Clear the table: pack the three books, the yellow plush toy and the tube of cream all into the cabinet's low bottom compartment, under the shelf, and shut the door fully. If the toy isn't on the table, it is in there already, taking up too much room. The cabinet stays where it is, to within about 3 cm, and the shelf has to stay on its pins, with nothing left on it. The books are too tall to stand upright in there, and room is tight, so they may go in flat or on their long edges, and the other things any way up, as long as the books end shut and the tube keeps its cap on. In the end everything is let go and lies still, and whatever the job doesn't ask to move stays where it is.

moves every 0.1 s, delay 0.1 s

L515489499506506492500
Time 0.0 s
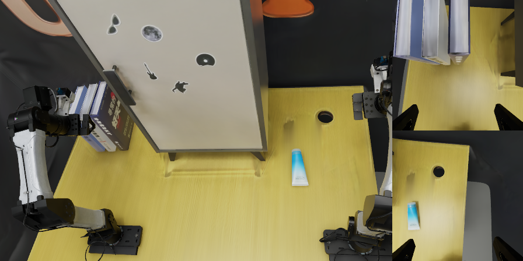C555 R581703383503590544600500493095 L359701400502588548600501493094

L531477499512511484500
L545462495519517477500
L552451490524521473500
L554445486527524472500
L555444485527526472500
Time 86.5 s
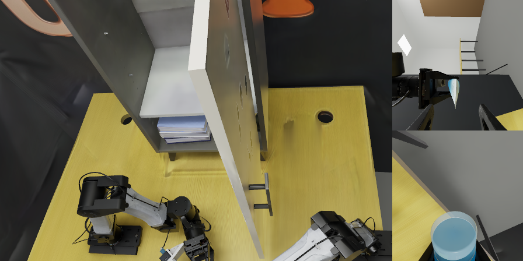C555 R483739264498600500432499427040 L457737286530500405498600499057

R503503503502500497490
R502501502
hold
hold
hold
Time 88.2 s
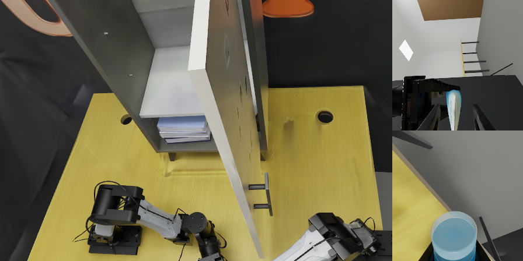C555 R483740265501600502432502427040 L468739273527499404504600501041

L507497500
L507496501
L507496501500499499460
L506496501500499499460
L505497501500499499481
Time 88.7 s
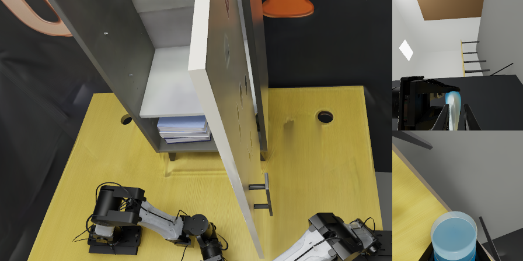C555 R484740265502600501432502427040 L468739273527499404505600501009

L504500501500499500492
L504499501500499500492
R498500500 L503499501500499500492
R497500500 L503499500
R497500500 L502499500
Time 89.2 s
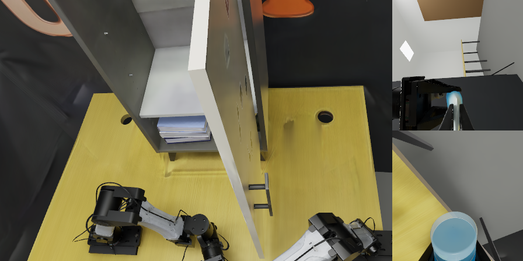C555 R484740265502600501432503427040 L469739273527499404506600501009

R497500500
R497500499
R497500499
R497500500
R498500500
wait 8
R498500500500500501532
R498500500500500501531
R499500500500500501528
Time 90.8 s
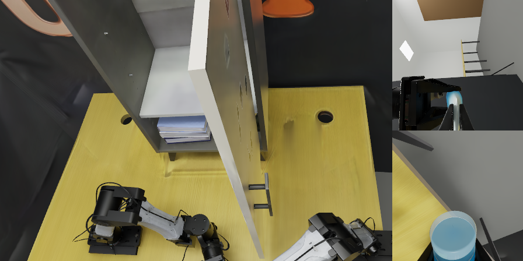C555 R482740265498600501431500427069 L470739273530499405503600500009

R507501499 L495500499501503498492
R508501498500499497500 L494500499501503497492
R508501498500499497500 L494500499501503497492
R508501499500500497500 L494499499501503497492
R507501500500500497500 L495499499501503497492
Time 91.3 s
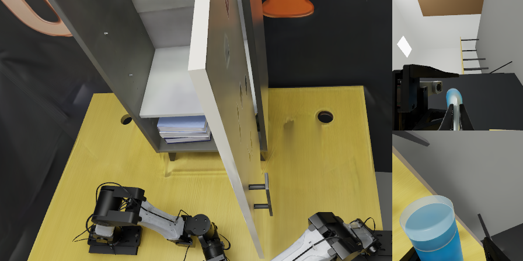C555 R481740265498600502431500427070 L471739273530500405503600501009

R507501500 L495499499500502498492
R507501500 L495499499
R506501500 L496499500
R505501500 L497499500
R503501500 L497499500
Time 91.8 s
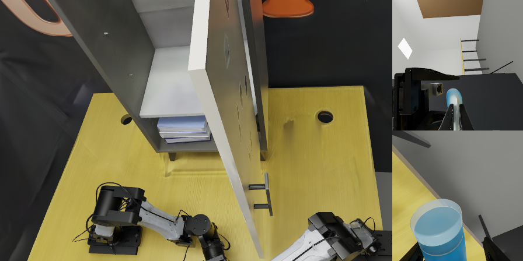C555 R482740266500600502431501427070 L470739273529500404504600501008

R502500500
hold
hold
hold
R508487504499503501500 L499498500500501499492
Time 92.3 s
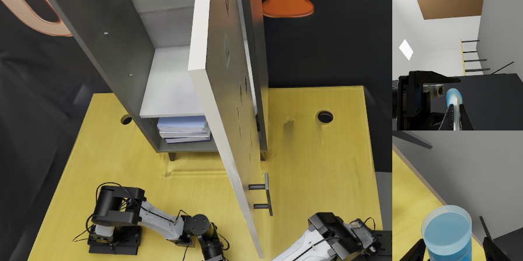C555 R483740266501600502431502427070 L469739273528499404505600501008

R517474509499506501500 L498497499500502499492
R524467513496513506500 L488497512500500499492
R527465515492519511500 L479497525500497499492
R531472518490524514500 L478494540501487500492
R529477517488527516500 L484487548502479500493
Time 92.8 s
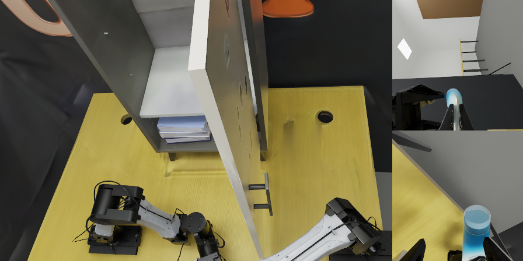C555 R494731272495600498422495438070 L463741278531501405501600501008

R525483517486530517500 L493481551503470499492
R523485517484531517500 L499482553504463500492
R521486519482532517500 L502487555503458502493
R520485521480532517500 L504491558503455504492
R516486524478533515500 L505492562502453504493
